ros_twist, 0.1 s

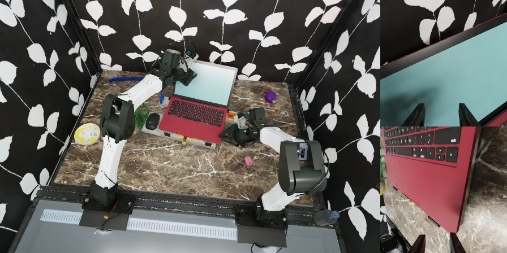R 310 -144 83, 22 72 -66, -8 -66 -74, 26. L 581 20 198, 68 -54 -50, -64 -77 -5, 36. Camera -175 -28 909, 54 4 -84, 9 -100 2

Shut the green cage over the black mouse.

right_twist: {linear: {x: 0.010, y: -0.041, z: 0.003}, angular: {x: -0.30, y: -0.16, z: 0.23}}
right_gripper: {position: 0.027}
left_twist: {linear: {x: -0.035, y: 0.103, z: -0.002}, angular: {x: 0.26, y: 0.11, z: -0.26}}
left_gripper: {position: 0.036}
